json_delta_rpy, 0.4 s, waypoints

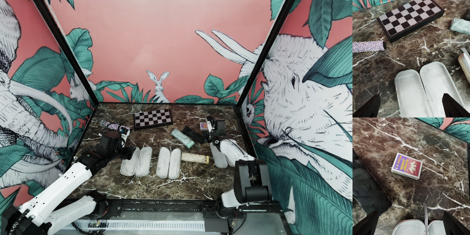R 400 -292 111, 69 -6 -72, 19 -95 26, 86. L 272 197 163, 67 -20 -71, -32 -95 -4, 84. Camera -119 -60 889, 63 -1 -77, 1 -100 1

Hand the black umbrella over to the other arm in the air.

{"right": {"position": {"x": 2.9, "y": 29.6, "z": -9.4}, "rotation": {"roll": -1.6, "pitch": 18.0, "yaw": 12.4}, "grip": 0.82}, "left": {"position": {"x": -13.5, "y": -7.2, "z": 6.0}, "rotation": {"roll": -1.1, "pitch": 3.5, "yaw": -1.0}}}
